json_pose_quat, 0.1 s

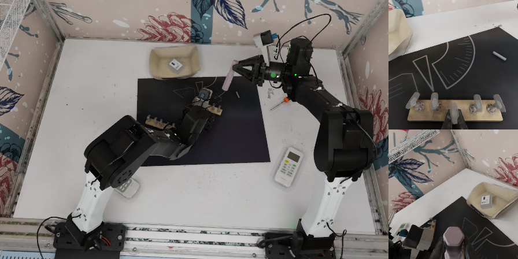R 500 -103 189, 22 96 -15, 84 -26 -47, 19. L 437 -15 31, 84 -30 -46, -34 -94 0, 5. Camera -41 17 891, 42 0 -91, 5 -100 2
{"right": {"position": [0.500, -0.103, 0.189], "rotation": [0.520, -0.689, -0.313, -0.396], "gripper": 0.019}, "left": {"position": [0.437, -0.015, 0.031], "rotation": [0.091, 0.840, -0.148, 0.514], "gripper": 0.005}}

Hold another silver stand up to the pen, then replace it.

{"right": {"position": [0.500, -0.103, 0.190], "rotation": [0.519, -0.689, -0.313, -0.396], "gripper": 0.007}, "left": {"position": [0.445, -0.019, 0.027], "rotation": [0.094, 0.832, -0.150, 0.525], "gripper": 0.002}}
